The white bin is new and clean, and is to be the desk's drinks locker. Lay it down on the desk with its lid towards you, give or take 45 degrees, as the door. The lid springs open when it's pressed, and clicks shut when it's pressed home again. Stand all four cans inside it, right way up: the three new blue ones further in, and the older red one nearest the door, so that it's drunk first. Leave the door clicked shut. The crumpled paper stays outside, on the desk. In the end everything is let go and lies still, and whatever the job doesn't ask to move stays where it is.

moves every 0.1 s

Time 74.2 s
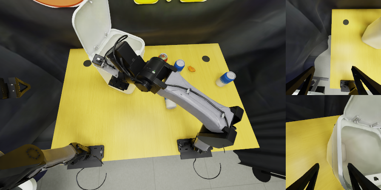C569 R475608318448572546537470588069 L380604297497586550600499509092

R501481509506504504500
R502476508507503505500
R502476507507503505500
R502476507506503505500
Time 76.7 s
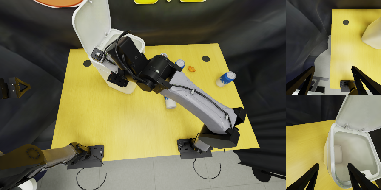C569 R475599320445565553541466585069 L380604297497586550600499509092

R486525512496504492500
R486543512493505488500
R491548507492504487500
R494545503492504488500
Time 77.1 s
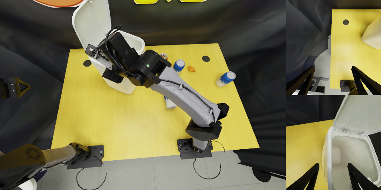C569 R471603324449567554541464584069 L380604297497586550600499509092

R496537501493504490500
R494531502494504492500
R495532500494503492500
R495535500494503492500
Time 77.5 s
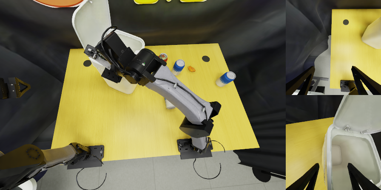C569 R470604325452569554541464584069 L380604297497586550600499509092

R496536500493503491500
R494535501494503492500
R494536501494503492500
R496536499494503492500
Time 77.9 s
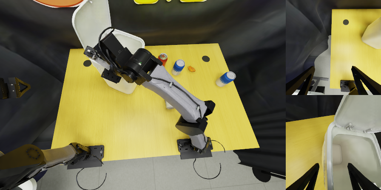C569 R469607326454571553541464584069 L380604297497586550600499509092

R496531499494503493500
R497528498495503494500
R497527498495502494500
R498528497495502494500
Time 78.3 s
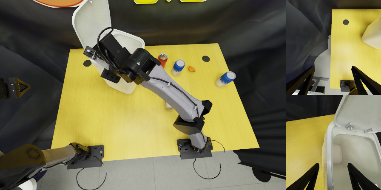C569 R469607326455572553541464584069 L380604297497586550600499509092

R498528497495502494500
R498526498495502494500
R499522499496501495500
R500514500498501497500
